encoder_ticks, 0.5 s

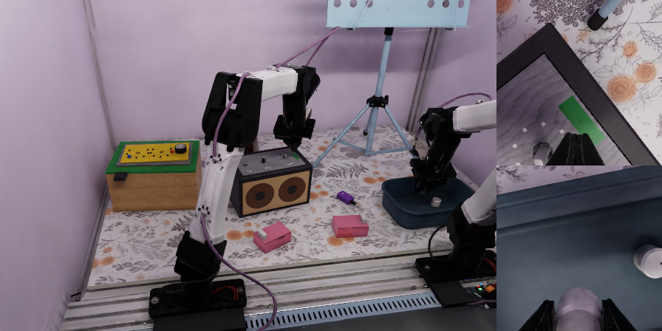R joints -5 71 41 -44 1 1, 240 -331 73, 26 -5 -96, -12 -99 2, 23. L joints -41 116 107 -61 -5 -13, 365 9 162, 31 -16 -94, -45 -89 0, 0. Camera -568 289 688, 84 -13 -52, -15 -99 1
1991,2854,2509,1546,2058,2057,23,1583,3363,3266,1352,1989,1900,0

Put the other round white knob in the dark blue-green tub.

1988,2891,2425,1681,2045,2051,19,1583,3363,3266,1352,1989,1900,0
